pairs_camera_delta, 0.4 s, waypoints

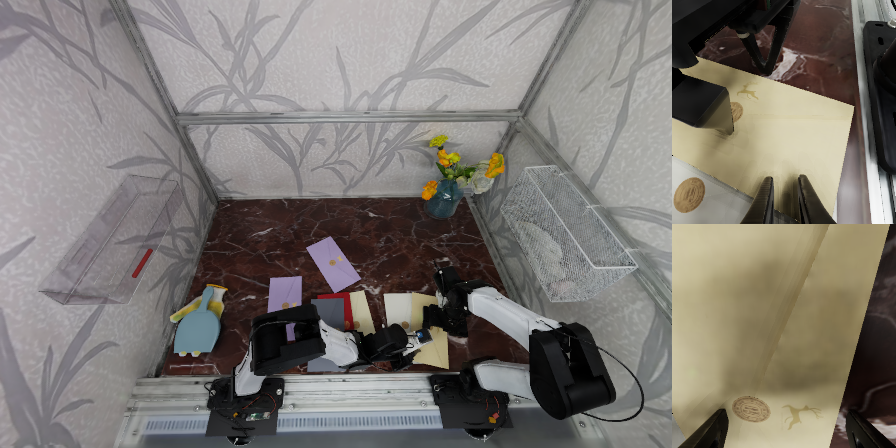R 315 326 855, -6 65 76, 98 19 -8, 81. L 233 365 811, 80 22 56, 22 76 -62, 18. Camera 886, 0 -63 -78

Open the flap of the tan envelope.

R: position x=+10 y=+20 z=+1 rotation rx=-3.2 ry=+2.3 rz=-1.1 grip=-8 | L: position x=+0 y=-4 z=-1 rotation rx=+0.3 ry=+0.3 rz=-0.9 grip=-1
